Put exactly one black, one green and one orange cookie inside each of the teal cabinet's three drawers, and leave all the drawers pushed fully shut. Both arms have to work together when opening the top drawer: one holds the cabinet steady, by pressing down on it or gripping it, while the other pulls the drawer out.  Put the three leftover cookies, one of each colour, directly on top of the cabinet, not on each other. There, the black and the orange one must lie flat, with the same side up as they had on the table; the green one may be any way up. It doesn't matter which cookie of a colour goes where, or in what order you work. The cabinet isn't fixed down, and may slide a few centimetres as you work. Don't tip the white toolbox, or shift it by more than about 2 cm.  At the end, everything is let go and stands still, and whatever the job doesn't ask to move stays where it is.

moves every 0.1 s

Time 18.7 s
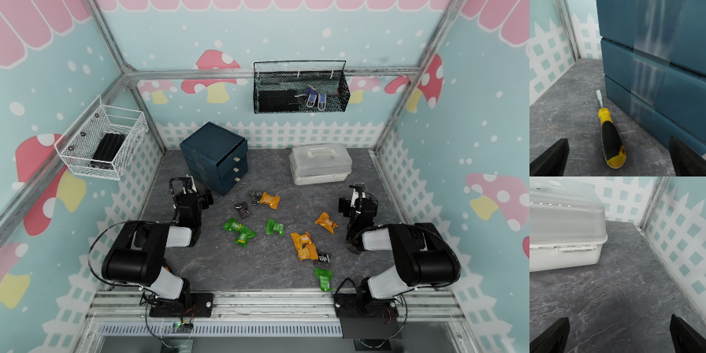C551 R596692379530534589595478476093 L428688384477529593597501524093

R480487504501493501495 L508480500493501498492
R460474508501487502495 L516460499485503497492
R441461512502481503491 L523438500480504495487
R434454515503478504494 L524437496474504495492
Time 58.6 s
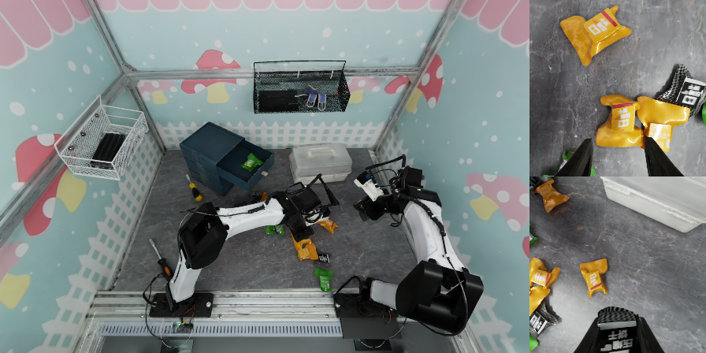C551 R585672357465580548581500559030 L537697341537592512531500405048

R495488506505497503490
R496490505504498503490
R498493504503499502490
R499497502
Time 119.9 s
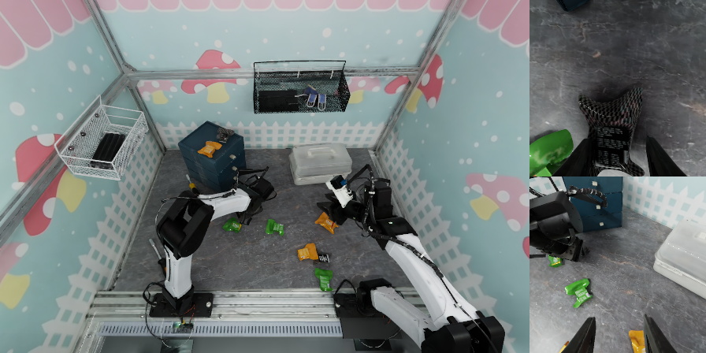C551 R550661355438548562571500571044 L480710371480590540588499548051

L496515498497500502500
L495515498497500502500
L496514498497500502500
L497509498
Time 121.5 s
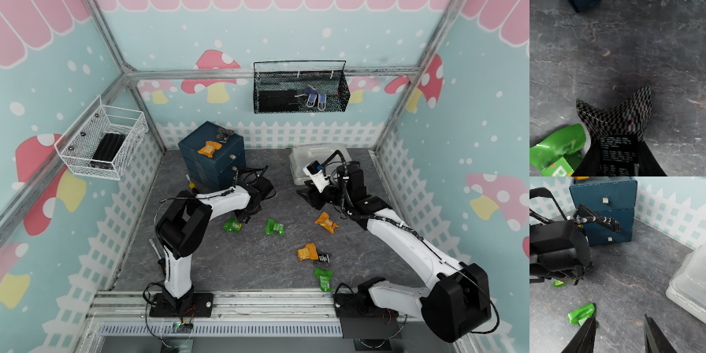C551 R532657366434548558566500575044 L478706369478591536589503546030

R478492518504500503500 L493445494503511498490
R476493518504500503500 L488448494503515499490
R475493519504499503500 L483454494502519501490
R478491517504499503500 L482462495501518501490
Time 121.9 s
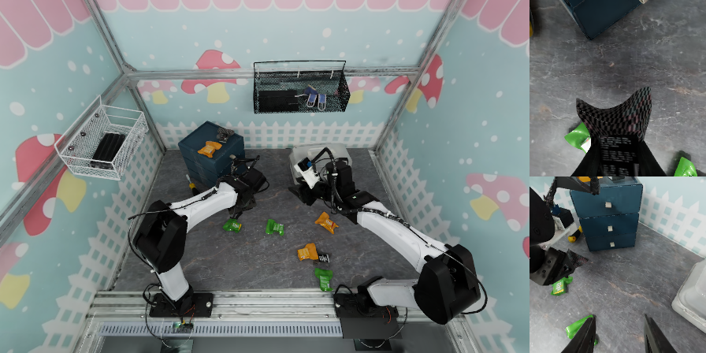C551 R525659370433547557565501576044 L474691367485590540594501534030

R478493518504499503500 L481463495501520501490
R477496517504500503500 L482462494501522501490
R478496516504500503500 L485466494501520501490
R477498517504499503500 L485462494502521501490
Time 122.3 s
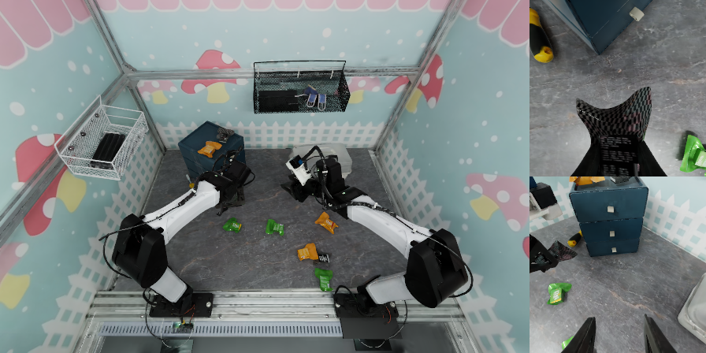C551 R519661375431546556563501577044 L467681366491590542598501517030

R477498518504499503500 L484461494502523501490
R478496517504499503500 L486463496502521500490
R477499516504499503500 L486457497504522499490
R476500517504499503500 L488452498505524498490
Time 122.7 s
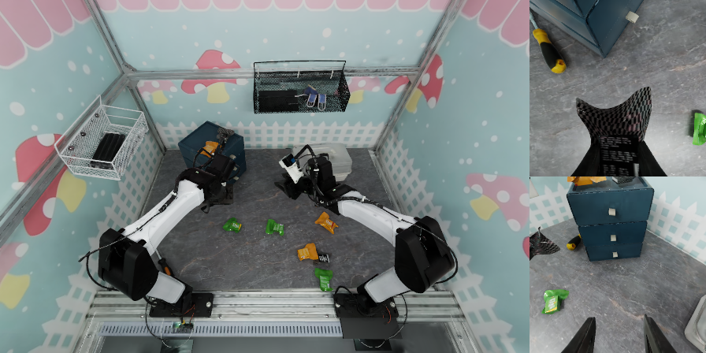C551 R513663379430545555562500579044 L461673364498591542600502499030

R478500516504500503500 L490456498505521498490
R476502517503499503500 L496467499505516498490
R474503518503499503500 L503479499504511499490
R470505521504499504500 L506487500503507499490
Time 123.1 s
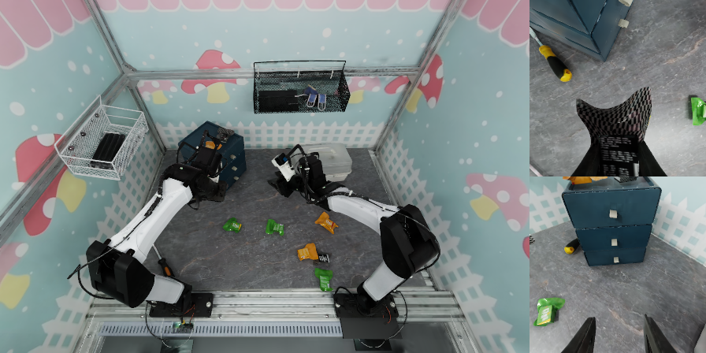C551 R507667384429544554561500580044 L457666362504591542599502486030

R468508521504498504500 L505487503504504498490
R468510521504498504500 L505486505505502498490
R469508522504498504500 L505486506505501497490
R468506521504498504500 L504487506505501498490
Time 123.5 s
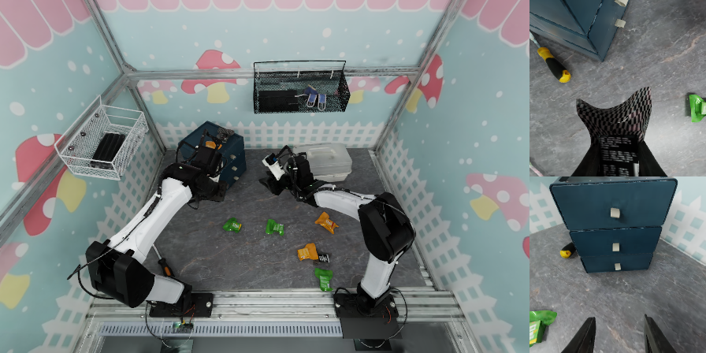C551 R498673390427543553559500581044 L458665363506590542599501484030

R468506520504498504500 L503490504504501498490
R468508520504498504500 L502494503503500499490
R468510519503498503500 L501496502
R477506513502499503500 L501497502
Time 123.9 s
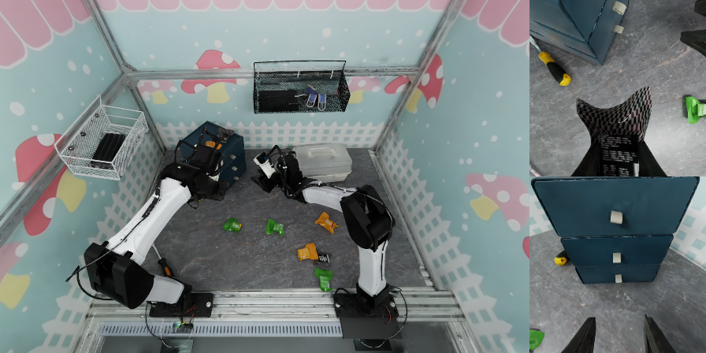C551 R490677396425540552557500582044 L458663363507589544599501483030

R479505511502499503500 L500498502
R480504511502499503500
R478504513502499503500
R483505508
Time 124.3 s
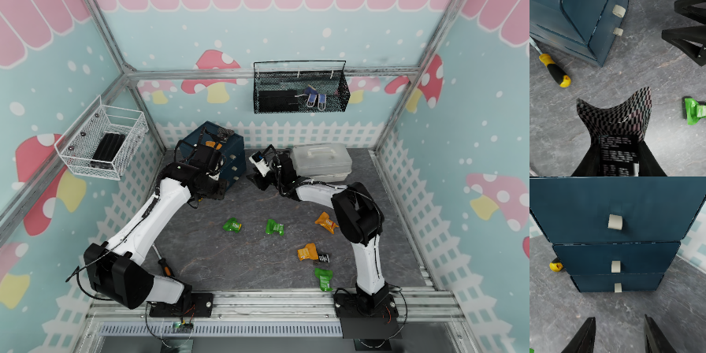C551 R485679400424539552556500583044 L459663363507589545599501483030

R485505505
R487504504
R485503506502499502500
R486505505
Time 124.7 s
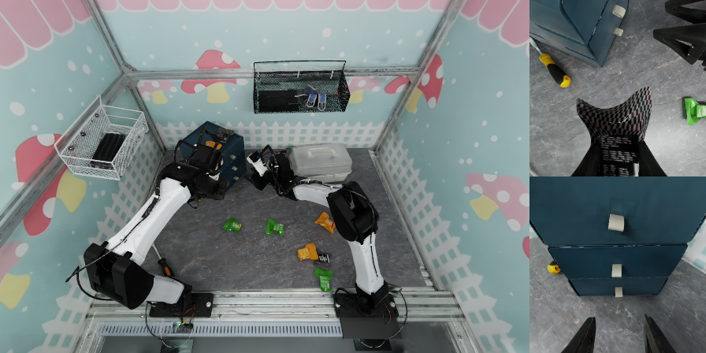C551 R483681401423538551555500583044 L459663363507589545599501483030

R487506505
R487505504
R487503504
R489502503
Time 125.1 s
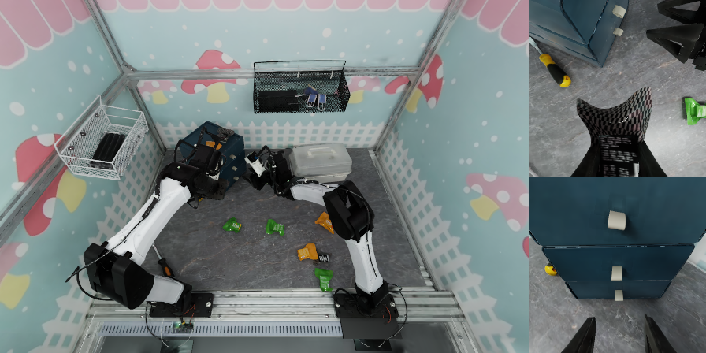C551 R481682403423538551555500584044 L459663364507589545599501483030

R491501502
R493502501
R494501501
R494502501
R494502501
R494502501
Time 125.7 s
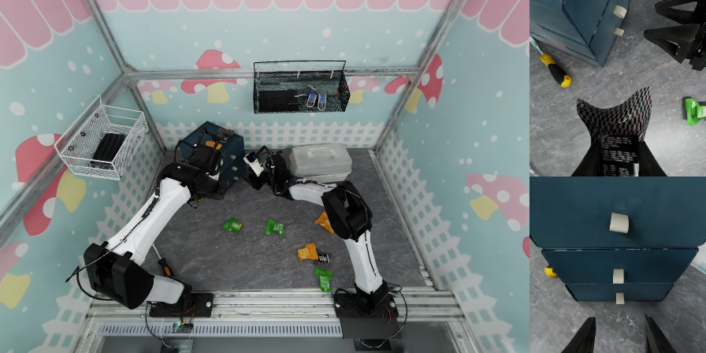C551 R479683403422537551555499584044 L458663364507589545599501484030

R496501500
hold
R500498501
hold
